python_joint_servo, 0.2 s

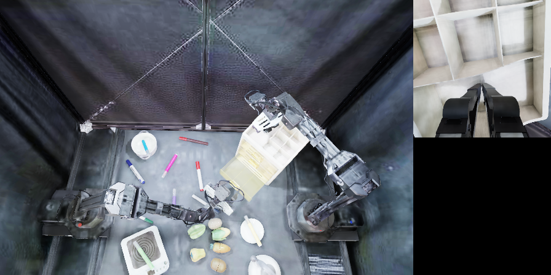R joints -55 2 -4 0 89 0, 308 -250 240, 3 1 -100, -58 82 -1, 0. L joints -3 40 4 105 46 -133, 117 -132 63, 66 -67 -34, 71 71 -1, 51. Camera -171 4 1134, 44 -2 -90, 2 -100 3
right.servo_j([-0.967, 0.043, -0.069, -0.006, 1.555, 0.001])
right.gripper.move(0.000)
left.servo_j([-0.047, 0.705, 0.064, 1.825, 0.799, -2.315])
left.gripper.move(0.051)

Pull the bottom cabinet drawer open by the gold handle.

right.servo_j([-0.965, 0.057, -0.066, -0.002, 1.557, -0.003])
left.servo_j([-0.053, 0.697, 0.083, 1.819, 0.807, -2.319])
left.gripper.move(0.062)
